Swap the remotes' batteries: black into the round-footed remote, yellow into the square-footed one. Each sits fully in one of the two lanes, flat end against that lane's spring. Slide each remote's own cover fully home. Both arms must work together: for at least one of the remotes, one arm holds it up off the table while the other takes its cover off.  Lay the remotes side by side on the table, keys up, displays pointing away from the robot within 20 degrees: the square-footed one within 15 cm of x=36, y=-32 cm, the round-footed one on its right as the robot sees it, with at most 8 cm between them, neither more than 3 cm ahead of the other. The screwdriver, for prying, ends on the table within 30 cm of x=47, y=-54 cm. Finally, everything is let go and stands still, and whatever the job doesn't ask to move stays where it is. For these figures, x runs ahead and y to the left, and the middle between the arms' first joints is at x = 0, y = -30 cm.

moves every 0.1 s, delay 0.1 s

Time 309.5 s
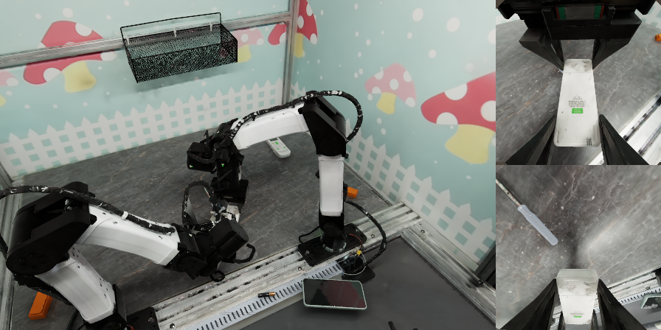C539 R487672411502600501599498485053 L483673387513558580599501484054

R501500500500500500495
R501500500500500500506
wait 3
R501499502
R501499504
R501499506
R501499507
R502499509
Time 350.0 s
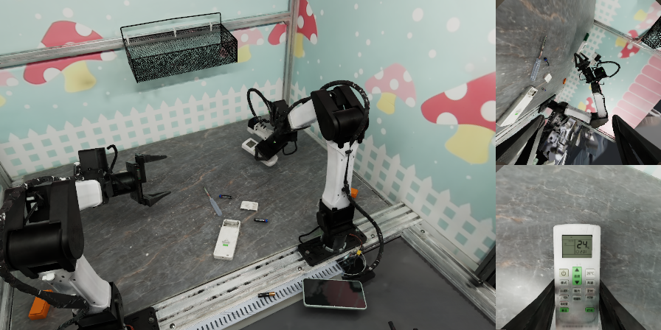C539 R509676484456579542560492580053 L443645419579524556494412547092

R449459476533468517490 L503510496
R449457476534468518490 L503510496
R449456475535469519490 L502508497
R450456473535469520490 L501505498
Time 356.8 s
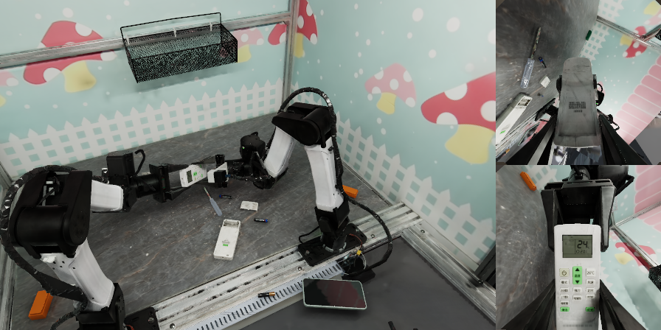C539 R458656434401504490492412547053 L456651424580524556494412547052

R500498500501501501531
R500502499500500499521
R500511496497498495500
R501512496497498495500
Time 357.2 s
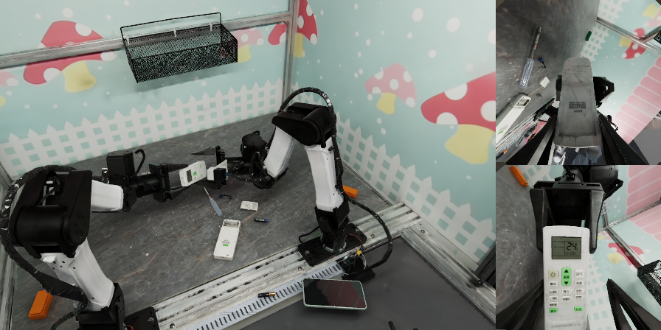C539 R458653436400499493498410544082 L456651424579524556492412547052

R501512497497498495500 L501501498
R517514504496498495500
R533517511496498495500
R539518511489499492500
R537513507483500491500
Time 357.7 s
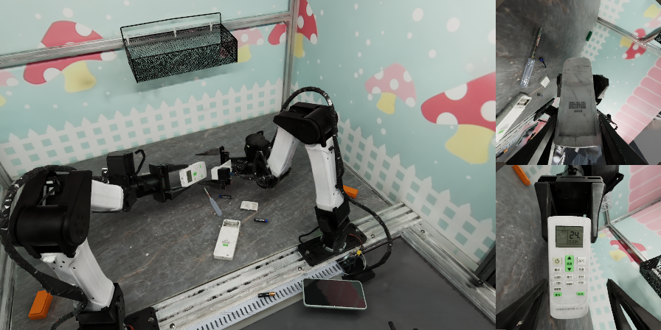C539 R463656439400502495496412546082 L456651424579524556492413548052

R522507493471501488500
R514510487459503483500
R510517484450506478500 L502508489505501511490
R510525486444509475500 L503516480509501521490
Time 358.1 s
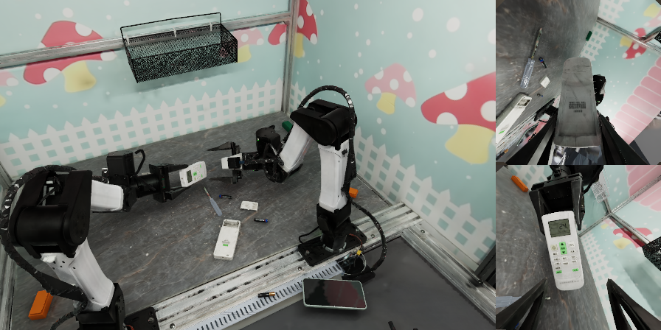C539 R469653441400506497493420560082 L456651424579524556493412548052

R509531486441512472500 L503522473512501529490
R508532487441514471500 L500523472514500534490
R508529487442517471500 L497526475515499536490
R510527486443518471500 L495530475515498537490
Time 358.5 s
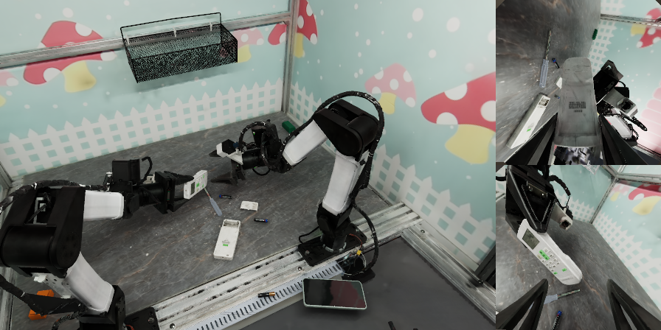C539 R471654438404526500490464593082 L459656415574537556518409536052

R512527484444521470500 L493530476515498538490
R513526483446522469500 L491529478515498538490
R512526480449526469496 L490525481516499538490
R511526478452528469500 L489523483517499538490
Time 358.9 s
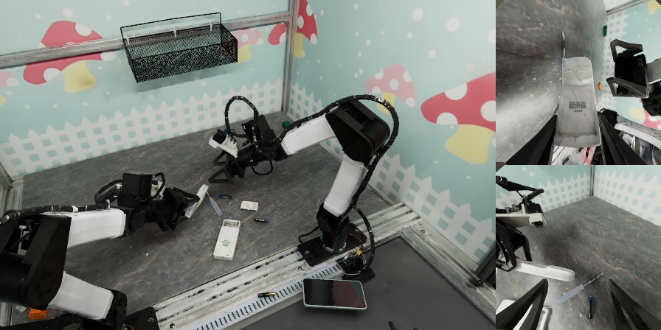C539 R471657436412548500507513599082 L461665405561552560550416522052

R509527474457533469488 L488522484517500538490
R507526474462536468490 L487521485518500537490
R503527473468541467484 L486519487518500537490
R501529474472544466487 L486517488519500537490
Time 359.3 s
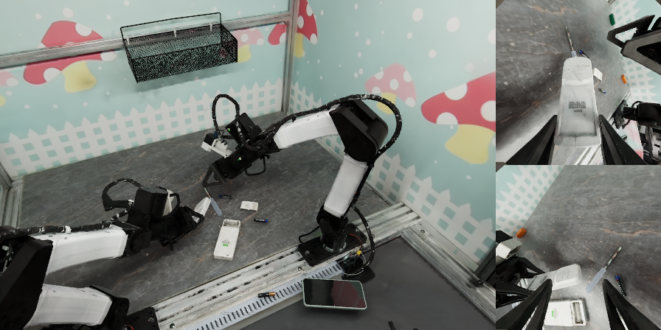C539 R470660430425566499535540585070 L462672397548560564574433507052

R501534474476547464484 L486514489519500537490
R503535475478549462485 L485512490520500536490
R504533476480550461484 L485509493521499534490
R507531476482550461484 L485507495521498532490
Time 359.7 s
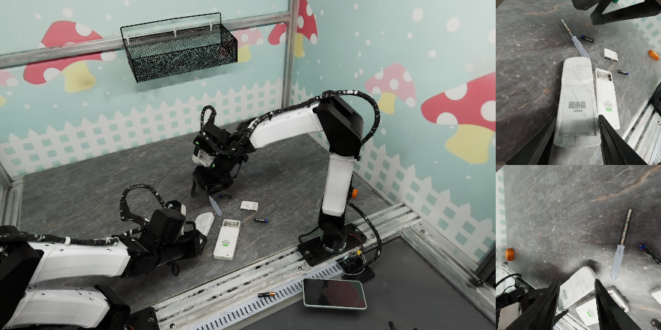C539 R462666419451587505578541548045 L463681388532565569594468487052

R511530475484548461484 L486505500519497525490
R516530474484546461484 L487504503517495519490
R522530478487537466485 L487502508514493511490
R527529483490528471491 L489503509511493506490
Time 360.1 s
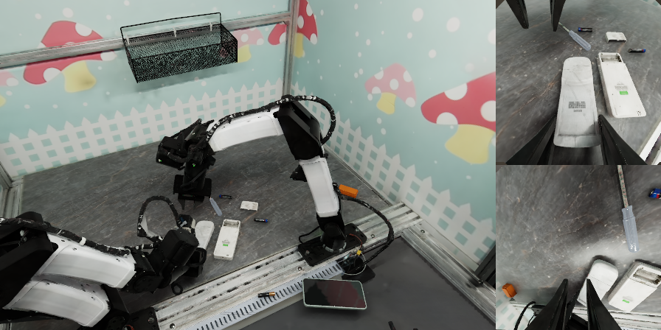C539 R455671412479598504598521504021 L462686384520562576598495479052

R531527488494517477500 L490503509508493503490
R527524492496510483500 L491504507506494501490
R522521493497504487500 L492503505504495501490
R520519494498502489500 L492503503503495501490
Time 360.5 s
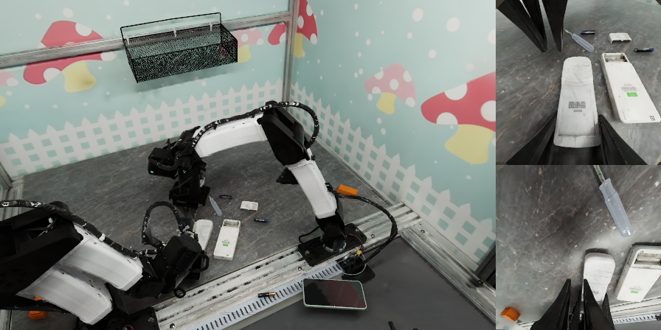C539 R457676410492600502599508485015 L461688385517558579598499480052

R520520494498500489500 L492502502502496501490
R520521494498499489500 L491502501502496501490
R519520494498499489500 L491501501501496501490
R519518494498499489500 L491501501501496502490
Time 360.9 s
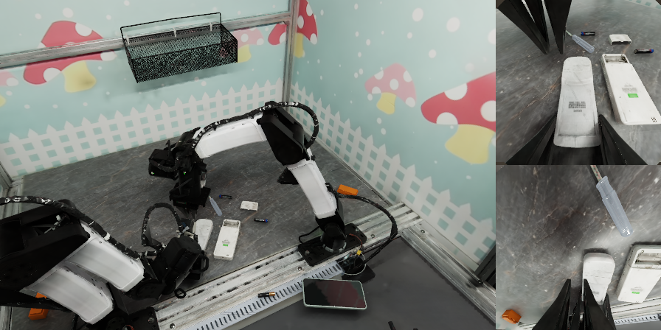C539 R458677410492600501598508483015 L461688386517557580598498481052

R519517494498499489500 L492501501501496502490
R519517494498499489500 L492501501501496502490
R519516494498499489500 L493501501501496502490
R519516494498498489500 L494501501500497501490
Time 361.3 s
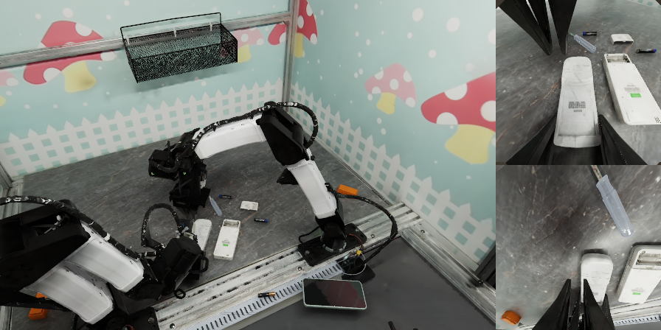C539 R458678410493600501598507483015 L460688386515557581598500482052

R518514494498499490500 L497500501
R515508495499499493500
R509503497499499496500
R504500499
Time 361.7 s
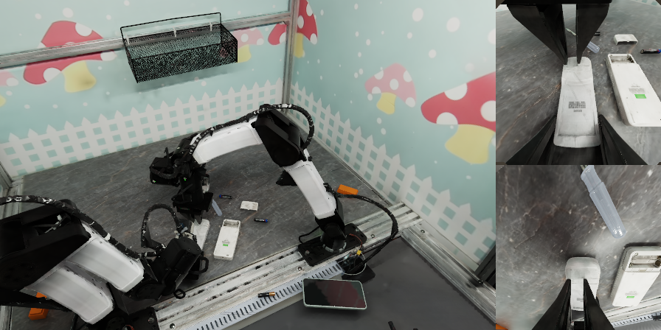C539 R462682408501600500599499483015 L459688386513556582599500484052

hold
hold
hold
hold
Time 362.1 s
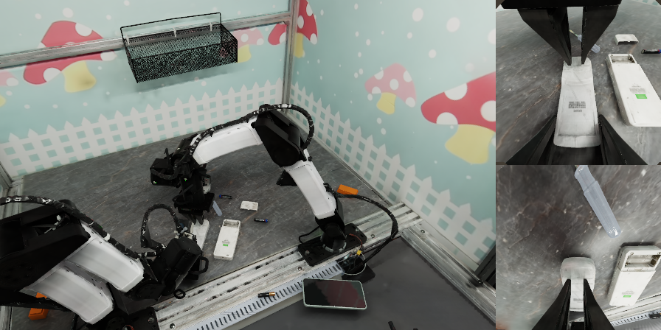C539 R463682408502600500599498484015 L459688386513556582599501484052

hold
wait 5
R500501498
R500502496500499501500
R501504495
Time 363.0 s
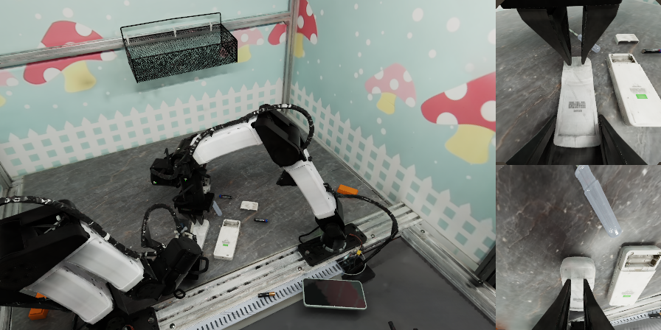C539 R463682408502600500599498484015 L459688386513557581599501484052

R501506494500498501500
R500506495
R498505496
R498505497
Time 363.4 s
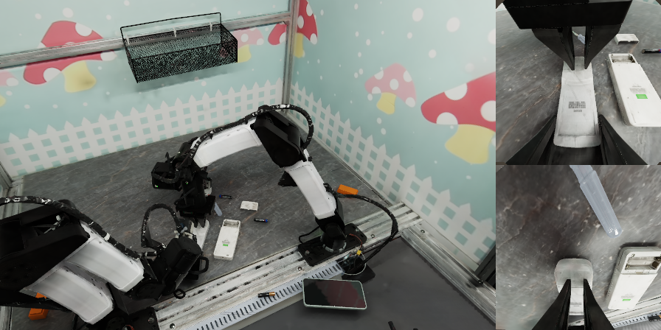C539 R464684407503600499599496485015 L459688386513557581599501484052

R498507497
R499509497
R499511498
R499511497
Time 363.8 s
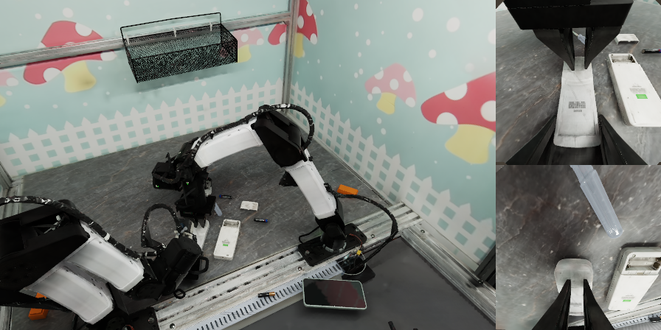C539 R464685407502600499599498485015 L459688386513557581599501484052

R499511497
R499511498
R499511497
R500511498
R500511499
R500511502
R501510504
R501510506
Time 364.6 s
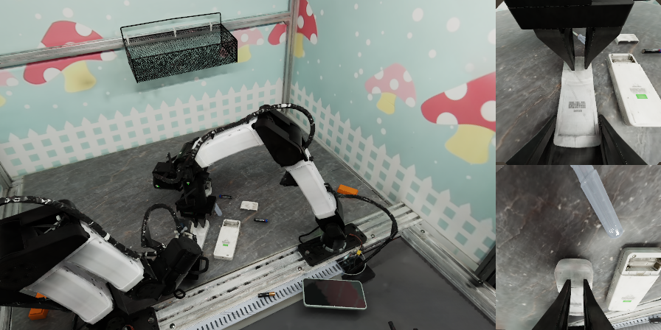C539 R464685407502600500599498485015 L459688386513557581599501484052

R501510506
R501510508
R501510510
R501510512
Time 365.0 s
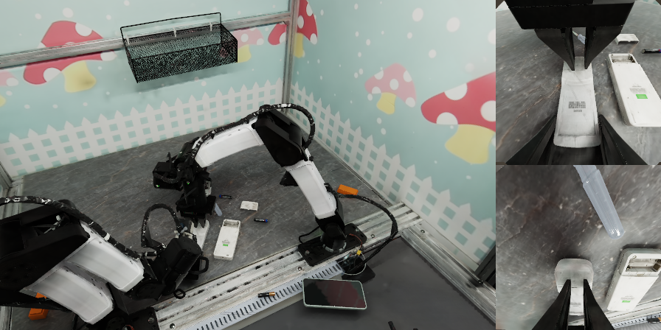C539 R464685407502600499599498487015 L459688386513557581599501484052

R501510514
R501510515
R502509516
R502509516503501499500
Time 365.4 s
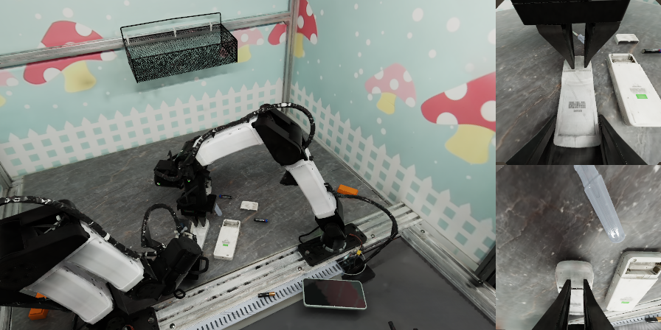C539 R464685408501600497599499488015 L459688386513557581599501484052

R502509515503501499500
R502509514503501499500
R502509513503501499500
R502509513503502499500
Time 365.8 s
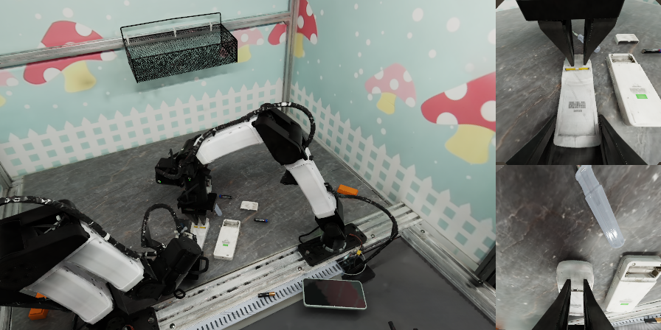C539 R464685410501600497599499488015 L459688386513557581599501484052

R502509512503502499500
R502509511503502499500
R502509511503501499500
R502509510503501499500
R502509510503501499500
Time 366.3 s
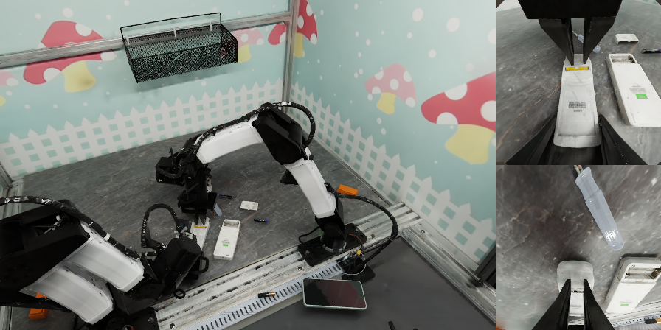C539 R464685410501600497599499488015 L459688386513557581599501484052

R502509508503501499500
R502508508503501498500
R503508508503501498500
R503508508503501498500
R502508508503501498500
R502508507503501498500
R503508507503501498500
R502508507503501498500
R503508507503501498500
R503508507503501498500
R503508507503501498500
R502501506503501498500
R501495506503501498500
R500489505503501498500
R498483505503501499500
R498482504502501499511
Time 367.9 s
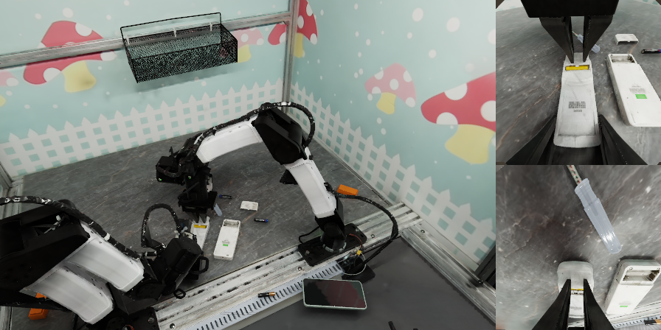C539 R464685412501600498599498487015 L460688386514557581599500483052

R499481501501500500511 L497501500
R500486501500500500524 L496501500
R502489501499500500518 L496501500
R501491502499500500527 L496501500
